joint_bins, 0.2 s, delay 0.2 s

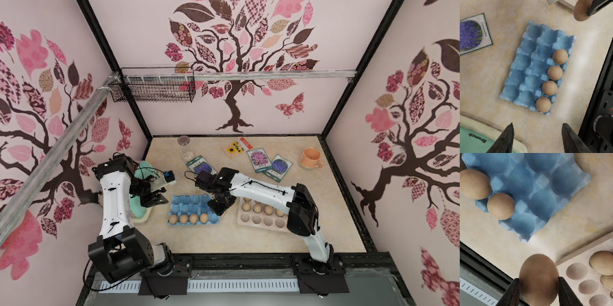R joints 63 122 113 -76 0 20, 191 82 133, 3 8 -100, 70 -71 -3, 38. L joints 23 76 75 -91 29 93, 209 307 219, 17 -44 -88, -93 -36 1, 50. Camera -131 43 888, 64 0 -77, -1 -100 -1

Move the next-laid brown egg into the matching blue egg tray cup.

129 134 134 128 128 129 90 128 128 128 128 128 128 133
